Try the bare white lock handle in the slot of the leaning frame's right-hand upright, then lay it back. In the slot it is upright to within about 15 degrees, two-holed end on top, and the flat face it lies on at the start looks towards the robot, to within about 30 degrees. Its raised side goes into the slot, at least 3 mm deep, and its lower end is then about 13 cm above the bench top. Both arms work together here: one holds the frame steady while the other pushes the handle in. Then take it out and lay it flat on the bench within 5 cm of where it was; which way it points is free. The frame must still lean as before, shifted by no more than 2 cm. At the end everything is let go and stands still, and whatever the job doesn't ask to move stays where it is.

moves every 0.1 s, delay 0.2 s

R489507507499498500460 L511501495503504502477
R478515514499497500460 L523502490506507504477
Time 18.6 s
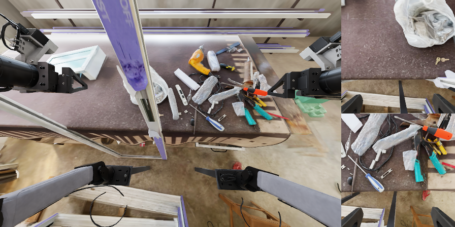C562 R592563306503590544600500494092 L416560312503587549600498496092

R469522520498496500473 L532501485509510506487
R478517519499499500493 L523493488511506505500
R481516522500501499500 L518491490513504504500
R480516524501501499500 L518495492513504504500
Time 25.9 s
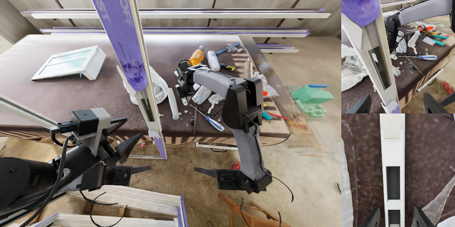C562 R520636358495597524596498528047 L471566278563534570574500433069

R494498508504499503500
R494498508504499502500
R495498508504499502500
R495499506503499502500
R497499504
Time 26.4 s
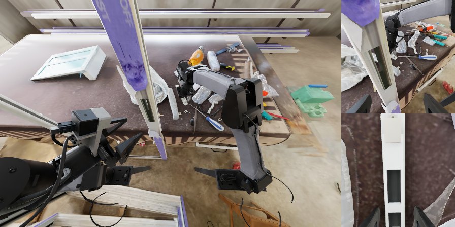C562 R519636360494596526596498528047 L471566278563534570574500433069

R498500502
hold
R499501498
R500501498
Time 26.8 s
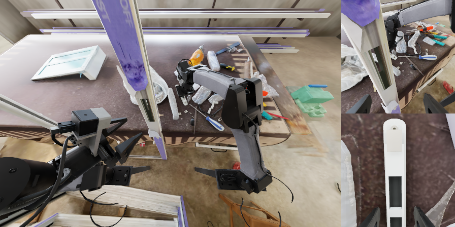C562 R518635361493596529596499528047 L471566278563534570574500433069

R500501498
R500502498
R500501498
R500502498
R500502498
R500501498
R501501498
R501502498
R501501498
R501501498
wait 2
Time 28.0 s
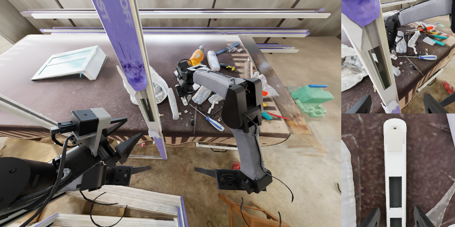C562 R518635361493596528596499529047 L471566278563534570574500433069

hold
hold
hold
R500499500500500500460
R500499500500500500460
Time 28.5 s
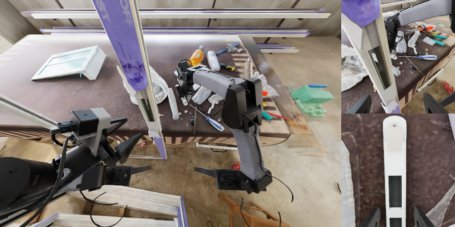C562 R518636361493596528596499529047 L471566278563534570574500433069

R499499500500500500475
R500499501500500500481
R500499501500500500481
R500499501500500500481
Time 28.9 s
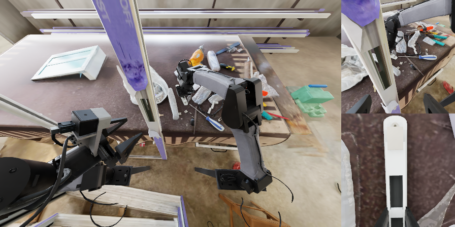C562 R518636361493596528596499529020 L471566278563534570574500433069

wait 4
R500485496501498502490 L501499499499502498500
R499470491501497504490 L503497499499504496500
R499458486502496505490 L504496498499506493500
R500449476503494509490 L507493497499509491500
R500442470505492512490 L510489495498511489500
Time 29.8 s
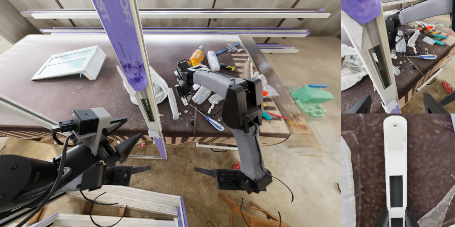C562 R518635359492596526595500530020 L470567279564534569574498433069

R498443472507492514490 L512487494499511488500
R494446476510491517490 L514486492499513487500
R493452476511490519490 L515486491499514487500
R493457473510489519490 L514484492499513487500
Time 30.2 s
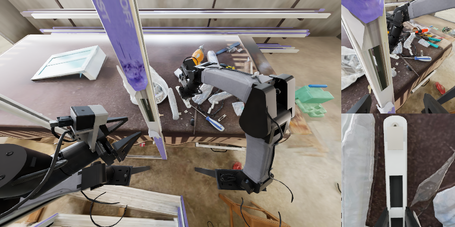C562 R519623347482595525592508537020 L471567279570532564569490429069

R494455474511489520490 L515482491500514486500
R494453476512489522490 L514482490500515486500
R494453476512490522490 L513482491501514486500
R493452475512489522490 L513480490501515486500
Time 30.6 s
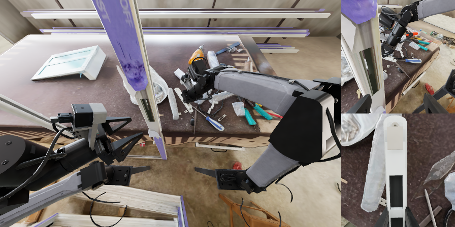C562 R520616334467591524586519546020 L473567279577527557563482424069

R493453473512489522490 L514480488501515485500
R493455472511488521490 L513480489501515485500
R494455470511488521490 L513480488500515485500
R494455469511488522490 L512478489500514485500
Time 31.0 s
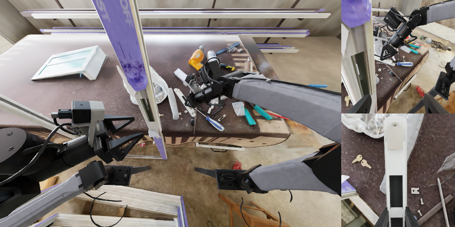C562 R520608323451584524578530555020 L475566278584521549553475419069

R494457468511488522490 L512478489500514485500
R494457467511488522490 L511479490499514485500
R494457466511487522490 L511481491499513485500
R495458466510487521490 L510482491498513486500
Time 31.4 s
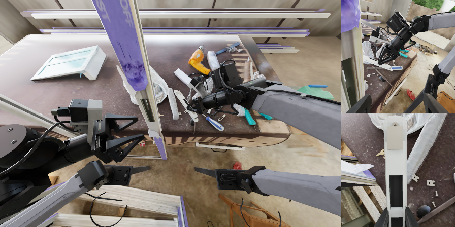C562 R520599312436574522567539563020 L477563277590512541543469415069

R493457465510487521490 L511483491498513486500
R491457463510487522490 L510483492498513487500
R491459461509487521490 L509484493498512487500
R487458462509487521490 L508484493499512488500
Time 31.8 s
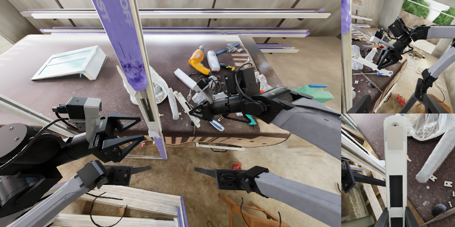C562 R519591302424562518554545571020 L479561276595503532531463412069

R483457463509487521490 L507484493499511488500
R480457462509488521490 L507484494499511489500
R483465470507490517490 L505486494499509491500
R483464471506491517490 L505487495499508492500
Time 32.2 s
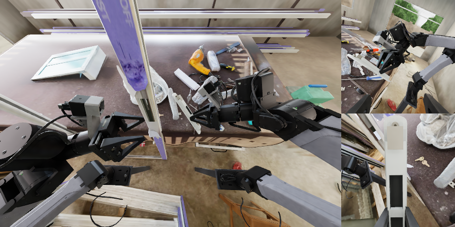C562 R516582291414549514540548578020 L481559275597495524520459411069

R483463472506491517490 L505488495499508492500
R481462466506490518490 L505489496499508492500
R485464471506491517490 L504491497499507493500
R487465475506492516490 L503490497499506493500
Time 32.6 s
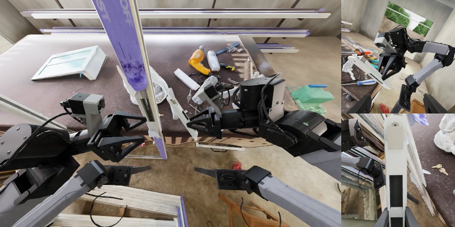C562 R511576282408540507528549582020 L483557274598489518511457411069

R489469480506493515490 L502490496499506493500
R489471479506494514490 L502491497499505494500
R491472481506494513490 L502493498499505495500
R493473484506495512490 L502493498499504496500
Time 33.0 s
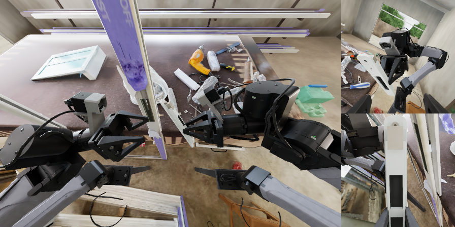C562 R507571276405531502519550585020 L483556273598484513505455411069

R495475487506496511490 L501495498499503496500
R496478488505497510490 L501496499499503497500
R497479488505497510490 L501497499498503497500
R497479488506497510490 L502497500498503498500
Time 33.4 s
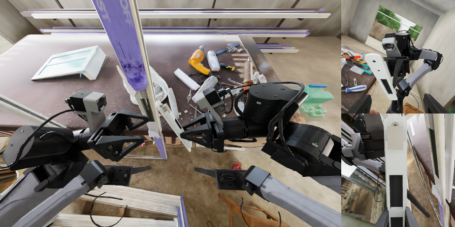C562 R505567273404527499513550586020 L483555273597481511501456410069

R497479489506497510490 L502498500498502498500
R498481491506498509490 L501498499
R500483494506499508490
R501484495505499507490
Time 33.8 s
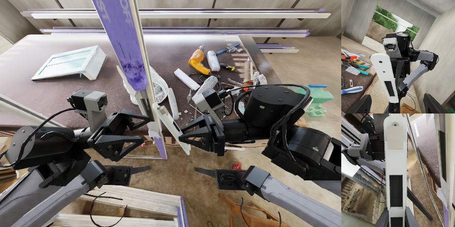C562 R503565271403524497510550586020 L484554273597479509498454411069

R502485496505500507490
R501485496505500507490
R501485496506499507490
R501486497505499506490
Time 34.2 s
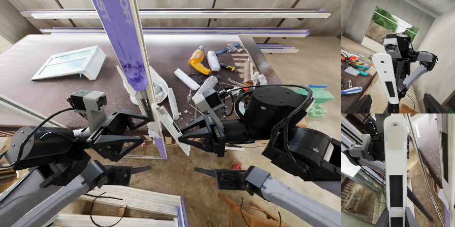C562 R504565270403523497509550586020 L484554272597479509498454411069

R500490499504499505490
R500495499502499503490
R500498499
hold
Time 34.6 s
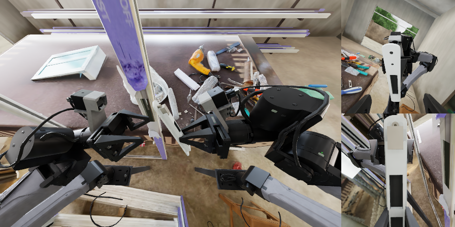C562 R504562270402518498507547588020 L484554272597479509498454411069

hold
hold
hold
hold
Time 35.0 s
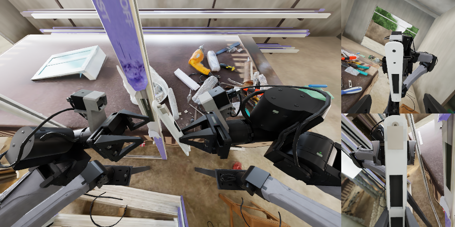C562 R504561269402517497505546588020 L484554272597479509498454411069

hold
L510499503
L519497505500499499500
L524496507
L519489509503496497500
